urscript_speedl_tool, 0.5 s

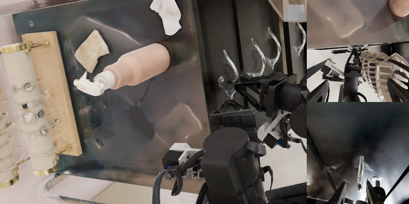R -274 796 -297, -99 16 -1, -16 -99 -2, 30. L -225 615 -311, -46 88 13, -12 -20 97, 91. Camera 1543, -49 79 -38, 85 53 0

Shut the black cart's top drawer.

speedl(in_tool([0.001, -0.003, -0.033, -0.01, 0.00, 0.00]), a=5) # right
rq_move(172) # right
speedl(in_tool([0.000, 0.000, 0.000, 0.00, 0.00, 0.00]), a=5) # left
rq_move(1) # left
